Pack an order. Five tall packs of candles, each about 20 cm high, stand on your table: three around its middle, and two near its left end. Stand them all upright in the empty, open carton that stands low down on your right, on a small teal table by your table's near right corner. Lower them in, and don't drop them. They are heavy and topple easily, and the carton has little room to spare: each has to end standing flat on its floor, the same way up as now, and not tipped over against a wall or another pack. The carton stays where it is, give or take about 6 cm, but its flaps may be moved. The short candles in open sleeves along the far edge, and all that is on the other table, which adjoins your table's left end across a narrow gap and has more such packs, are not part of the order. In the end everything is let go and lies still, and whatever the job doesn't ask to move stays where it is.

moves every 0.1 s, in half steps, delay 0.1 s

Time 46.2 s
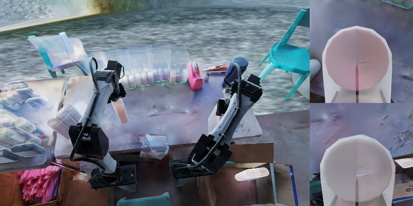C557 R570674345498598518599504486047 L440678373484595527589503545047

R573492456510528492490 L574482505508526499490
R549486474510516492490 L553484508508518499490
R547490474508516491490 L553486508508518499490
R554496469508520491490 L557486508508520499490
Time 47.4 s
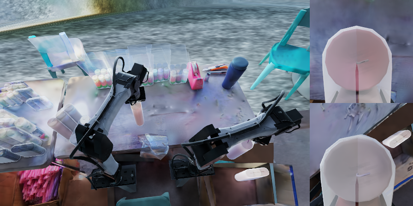C557 R596683322508598519585503447047 L466676370494594532599501516047

R566522451503528494490 L577504510502526500490
R554516461501522494490 L567506514502522502490
R550518460501522494490 L567506514502520500490
R553522457501522494490 L569504511502522500490
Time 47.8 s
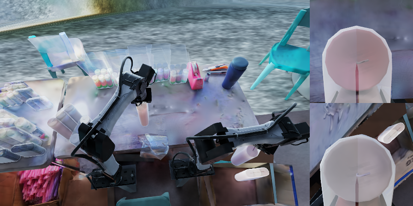C557 R603688315510598517577503436047 L474675369497594533600501506047

R563528446501528494490 L578504508502526500490
R552520459501522494490 L567504510502522500490
R548522458501522494490 L568504508500522500490
R549526454501524494490 L570504507500522500490
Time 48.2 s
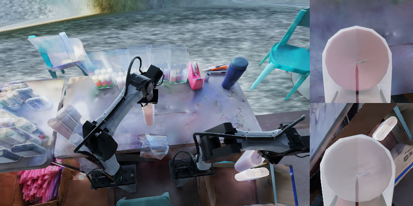C557 R610694307512598516569503428047 L482675369501594534600501495047

R559534446501528494490 L579504502502526500490
R549524456501524496490 L569506502500522500490
R545526455501524496490 L569506500500522500490
R549528452501526494490 L571506501500522500490
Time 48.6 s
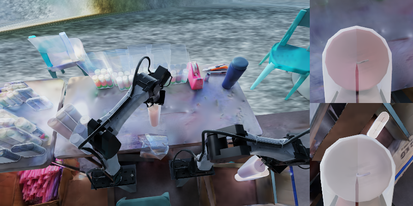C557 R616702299514598514561503421047 L490674368504594534599501485047

R557536443501532492490 L580504498500526500490
R547526456501526494490 L569504498500522500490
R540528457501526496490 L569506498500522500490
R545532453501528496490 L570508496500524500490
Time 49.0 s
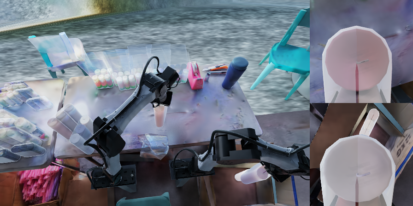C557 R621709292516598513552503415047 L499674366508594534597501476047

R553542443499532494490 L578510494500526500490
R545530451499528494490 L570510494500524500490
R539532452499528496490 L570512492498524500490
R541538451499528496490 L572512493498524500490
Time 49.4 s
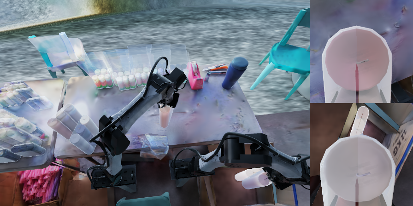C557 R626718285517598511542503409047 L506674365511594533594501466047

R548544446499532494490 L577514492500526500490
R541534453499528496490 L570514492500524498490
R531528461497526495490 L565516491498522498490
R532524469497524493490 L560514495498520498490
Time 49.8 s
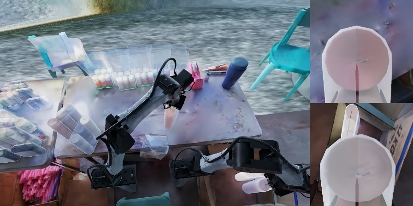C557 R630727279517598510532504405047 L514675363513594531590502457047

R534520472497522491490 L555514498500518498490
R527516472497522493490 L552516495500516498490
R523512474497520495490 L548516494498514498490
R523508476497518495490 L545512496499514496490
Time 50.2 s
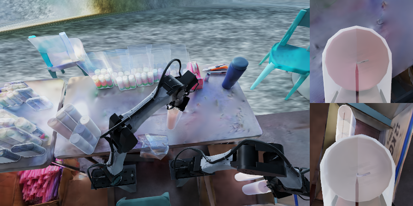C557 R632733277519598508526504403047 L518676363514594530588502452047

R525504476497516493490 L545510498501512496490
R525504476495516493490 L543510498501512496490
R525504476495516493490 L545510498501512496490
R525504476497516495490 L545512498501512496490
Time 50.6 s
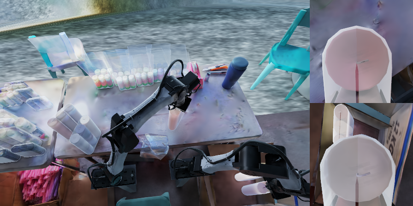C557 R633736276519598508522503402047 L520677362515594529586502449047

R522500478497514495490 L541510499501510496490
R522494480497512493490 L536510501501508496490
R526486480496510491490 L535508500501508496490
R526484480496510491490 L534506502501508496490
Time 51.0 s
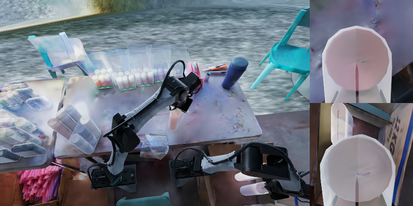C557 R632738275517598508519504402047 L521677362515594529585502447047

R524484482495510493490 L534508502501508496490
R524484482495510493490 L534508502501506496490
R523484484495508493490 L527508497499506496490
R523484486495506493490 L517504497
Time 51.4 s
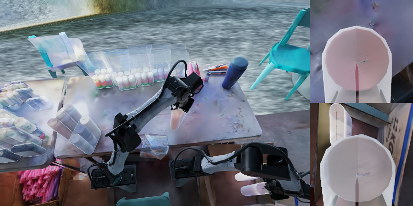C557 R633738274518598507517504402047 L524678362517594529584502446047

R522484490497502493490 L508500499
R519484493497500493490 L502496502
R515488495 L500498502
R509494497 L500498502
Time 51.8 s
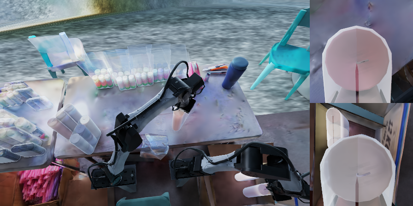C557 R635737273520598505515502401047 L525679362518594528583500444047

R502496500
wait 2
R499512508499498504490
R497526516499494508490
R489554516498494512490 L498502502500500502490
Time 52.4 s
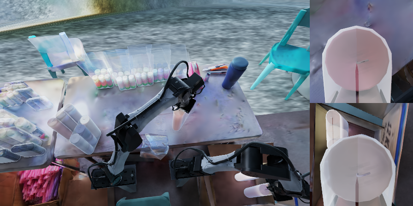C557 R635737273521598505515501401047 L526679362519594528583500444047

R478578518498496512490 L498504502
R476568518500496512490 L498504502
R462574521499496514490 L497508504498500502490
R447584525501498516490 L497510504
